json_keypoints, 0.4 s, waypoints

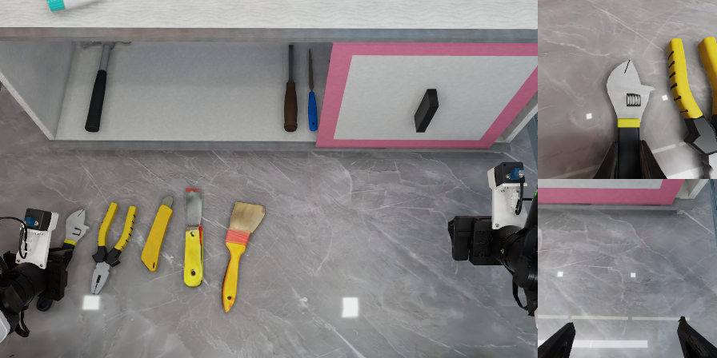R 262 -345 121, 57 0 -82, 0 -100 0, 92. L 244 368 18, 64 -16 -75, -23 -97 1, 20. Camera -1 -9 879, 42 1 -91, 0 -100 -1
{"right": {"points": [193.3, -345.0, 219.9, 261.5, -288.7, 121.2, 262.0, -400.9, 121.3]}, "left": {"points": [167.2, 386.5, 108.3, 239.8, 347.9, 18.6, 249.0, 387.2, 18.2]}}

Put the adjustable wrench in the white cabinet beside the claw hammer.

{"right": {"points": [193.3, -345.0, 220.1, 261.5, -288.3, 121.5, 261.9, -401.2, 121.5]}, "left": {"points": [180.3, 382.4, 167.1, 256.3, 354.1, 78.1, 261.1, 374.7, 78.1]}}
